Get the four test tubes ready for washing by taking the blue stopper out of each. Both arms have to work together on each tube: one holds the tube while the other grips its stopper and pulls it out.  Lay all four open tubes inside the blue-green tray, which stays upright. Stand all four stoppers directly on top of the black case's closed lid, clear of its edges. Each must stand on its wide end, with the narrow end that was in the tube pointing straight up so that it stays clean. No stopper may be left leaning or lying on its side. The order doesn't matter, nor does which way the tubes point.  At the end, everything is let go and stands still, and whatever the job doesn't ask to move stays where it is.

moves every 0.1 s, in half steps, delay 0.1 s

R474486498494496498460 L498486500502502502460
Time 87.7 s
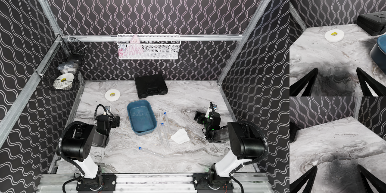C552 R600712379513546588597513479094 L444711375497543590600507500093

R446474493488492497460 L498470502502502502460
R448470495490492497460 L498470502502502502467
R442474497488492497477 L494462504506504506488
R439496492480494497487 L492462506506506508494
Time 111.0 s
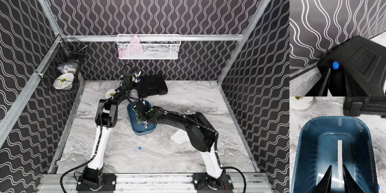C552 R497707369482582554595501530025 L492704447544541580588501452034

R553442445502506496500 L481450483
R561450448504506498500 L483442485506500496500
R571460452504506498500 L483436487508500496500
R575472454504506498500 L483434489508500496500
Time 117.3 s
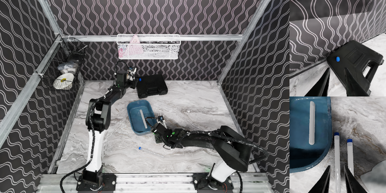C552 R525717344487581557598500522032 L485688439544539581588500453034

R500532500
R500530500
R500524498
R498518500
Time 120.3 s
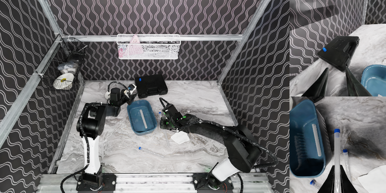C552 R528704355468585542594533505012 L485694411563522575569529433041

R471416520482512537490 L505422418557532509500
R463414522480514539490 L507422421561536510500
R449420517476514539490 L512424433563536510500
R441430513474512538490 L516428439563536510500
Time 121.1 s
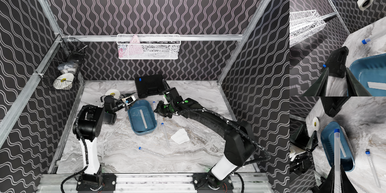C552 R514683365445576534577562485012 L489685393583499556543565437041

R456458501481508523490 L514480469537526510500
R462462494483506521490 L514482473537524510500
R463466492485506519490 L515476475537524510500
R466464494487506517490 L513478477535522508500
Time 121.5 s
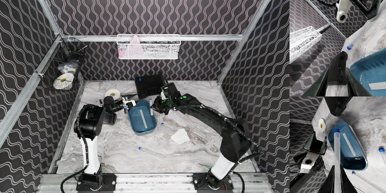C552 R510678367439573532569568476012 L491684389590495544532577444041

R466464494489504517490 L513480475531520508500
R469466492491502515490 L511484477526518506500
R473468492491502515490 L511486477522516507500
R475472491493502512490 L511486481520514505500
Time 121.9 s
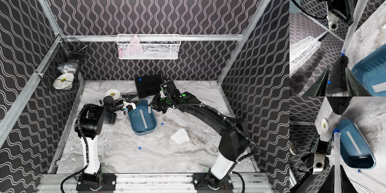C552 R507675368436570531564571471012 L493683386593494535524584451041

R477472487493500510490 L513488483518512505500
R477472485495500510490 L515488485516510503500
R477472485495500510490 L515488485514510503500
R479476485496500508490 L511490489510506501500
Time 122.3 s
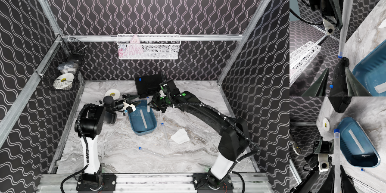C552 R505673367434569530561572468012 L494682384595493531521588456041

R483476489498498506490 L510492491506506502500
R485476491500498506490 L508492496
R485478491500498506490 L508492496
R485480491500498506490 L506492498
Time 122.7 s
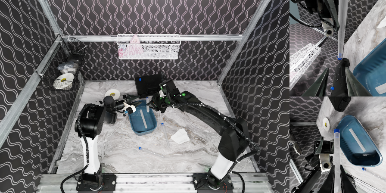C552 R505673367434569530561572467012 L494682384595493530520589458041

R487480491 L506492498
R488480493 L506494498
R492482496 L504496498
R496486498 L502496498
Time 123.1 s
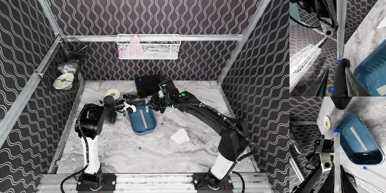C552 R503671366433568529560573467012 L495682384596493529519589459041

R500492498
R502496498
R502496500 L500496500
L500494500
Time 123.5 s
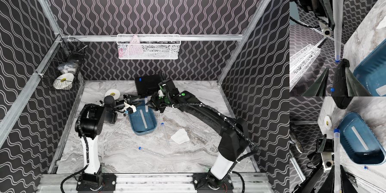C552 R503671366432568529559573467012 L495682384596493529519589458041

L500494500
L500494500
L500494500
L500494500
L500494500
L500494500
L500494500
L500496500
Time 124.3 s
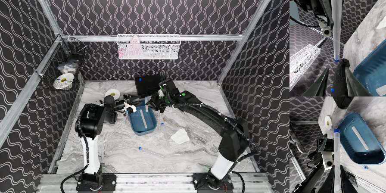C552 R503670366432567529559574468012 L495682384596493529519589458041

hold
hold
hold
L514498501
L526496502
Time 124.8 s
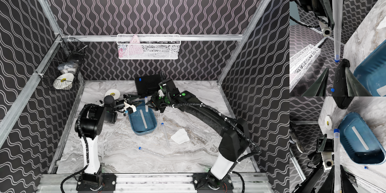C552 R503670366432567529559574468012 L495681383596493528519589458041

L530494504
L524496507
L517498511500494500500
L513498513500492500500
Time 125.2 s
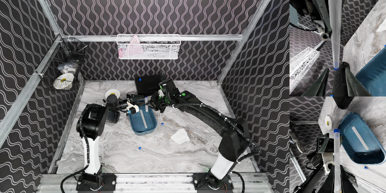C552 R503670366432567529559574468012 L501681383596493525517589458041

L513498513500492500500
L513498513500494500500
L513496513502494500500
L511498511500494500500
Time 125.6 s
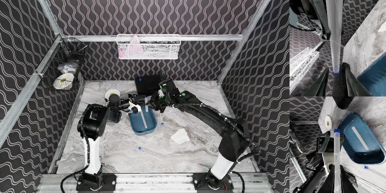C552 R503670366432567529559574468012 L503680383596493526518589458041

L507502510500494500500
L501504510500494500500
L497502510500494500500
L497502510
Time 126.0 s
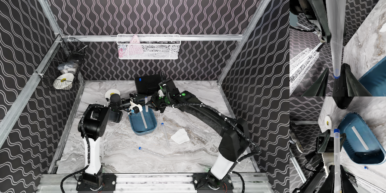C552 R503670366432567529559574468012 L504680383596493526518589458041

L496502508
L496502508
L496502506
L498502504
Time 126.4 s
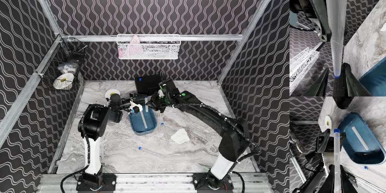C552 R503670366432567529559574468012 L504680384596493528518589459041

L498502504
hold
hold
hold
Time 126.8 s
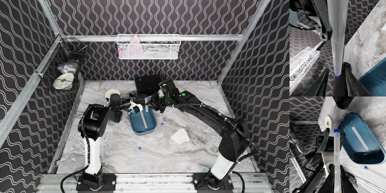C552 R503670366432567529559574468012 L504680384596493529519589459041

L500502500500500500470
L500502500500500500470
L500502500500500500483
hold
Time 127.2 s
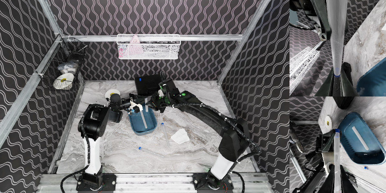C552 R503670366432567529559574468012 L504680385596493529519589459014

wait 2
R493496484496494502490 L493510512496494500507
R486490469492490504490 L485520525490486501500
R485484453488484507490 L474532536486480501500
R482476439487478511490 L461542548480472501500
R484472427483474511490 L449552557476466501500
R485466415481470513490 L438560566472460502500
R483464407479468515490 L432566570470456502500
R482462399477466515490 L424572577468454504500
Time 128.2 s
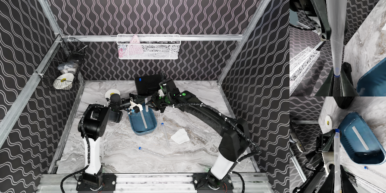C552 R503670366431567529559574469012 L504680384596493529519590460014

R487480411486464505490 L429576592456450501500
R491496422496464492490 L432580608444446499500
R491496422494464492490 L432580608444446499500
R489494420490468495490 L432582602446446499500
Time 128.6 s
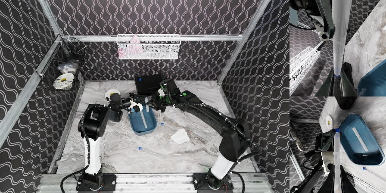C552 R504670367432567530562575475012 L505679386596493529519589458014

R487496415482470497490 L429586594448446499500
R485494413480472499490 L429588592450446499500
R485494413478472499490 L429588592452446501500
R485494413478472499490 L429588592452446501500
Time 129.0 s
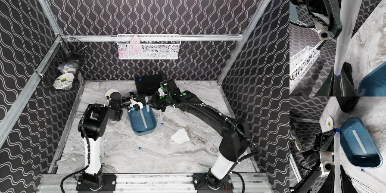C552 R504670367432567531563574477012 L505678386596493529519588457014

R485494413478472499490 L429588592452446501500
R485494413478472499490 L429588592452446501500
R485494413478472499490 L429588592452446501500
R485494413478472499490 L427588592452446501500
R485494413478472499490 L429586592452446501500
R485494413478472501490 L429588592452446501500
R485494413478472501490 L429588592452446501500
R500500500500500500490 L500500500500500500500
hold
R500502494 L496504504
R500502494 L496504506
R489500475486498501490 L488520507496492500500
R479498457474500502490 L482534509494486502500
R477494441472490494490 L475542521490480503500
R474490429471480484490 L466552534482472503500
R475490419475470475490 L453558551476466503500
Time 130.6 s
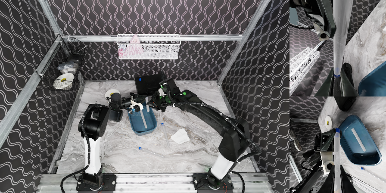C552 R504669366435570528565571472012 L505678385596492528519590460014

R479494409474462473490 L445568557470462504500
R481496407477464479490 L443570559470460504500
R480496399475462483490 L438576566466456504500
R478494393473464488490 L434582570464454504500
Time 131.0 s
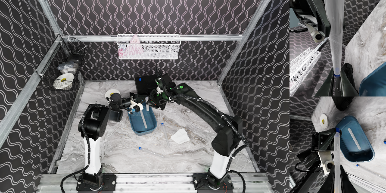C552 R504668365443578524574562475012 L505678385596492528519590461014

R480492389471464488490 L432584574462452504500
R478492389471468492490 L432584576462452504500
R479490385470468494490 L428588578460450504500
R479490379466468494490 L427592582458448504500
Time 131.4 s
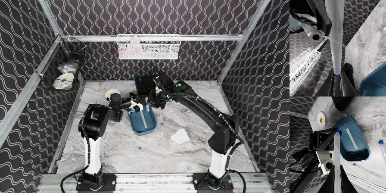C552 R504668365446581523579558479012 L505678385596492528519590461014

R479490377464468494490 L425594585458446504500
R479490379464468496490 L425594585458446504500
R479492381466470498490 L425594585458446504500
R477492381466472500490 L425594585458446504500
